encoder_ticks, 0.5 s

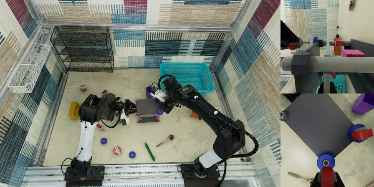R joints 30 88 79 -58 -7 -20, 302 -112 176, 26 28 -92, 77 -64 1, 20. L joints -19 135 57 80 82 90, 342 16 81, -18 -98 0, 1 -1 -100, 6. Camera -168 33 982, 57 -3 -82, -2 -100 1
2385,3054,2944,1388,1973,1824,20,1837,3587,2701,2956,2983,3069,6

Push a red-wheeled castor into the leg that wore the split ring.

2383,3054,2910,1431,1962,1826,0,1837,3587,2701,2956,2983,3069,0
